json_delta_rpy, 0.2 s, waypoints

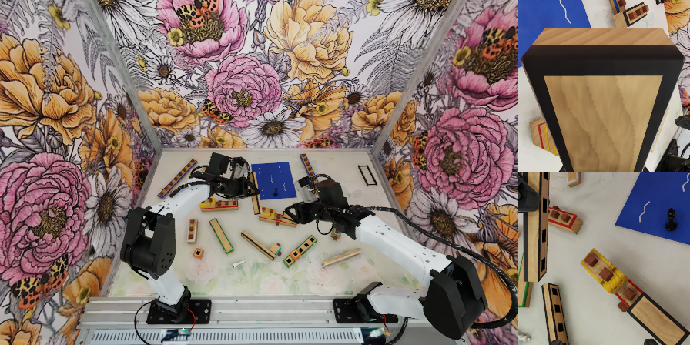R 292 -76 163, 46 61 -64, 51 -78 -37, 49. L 363 64 162, 20 -78 -60, -27 -63 73, 31. Camera -124 54 866, 64 -1 -77, -1 -100 1

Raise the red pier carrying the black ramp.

{"right": {"position": {"x": -0.2, "y": -30.0, "z": -50.0}, "rotation": {"roll": -6.8, "pitch": -4.6, "yaw": 20.0}, "grip": 0.62}, "left": {"position": {"x": -21.6, "y": 64.1, "z": 6.0}, "rotation": {"roll": -1.2, "pitch": -1.2, "yaw": -1.5}, "grip": 0.00}}
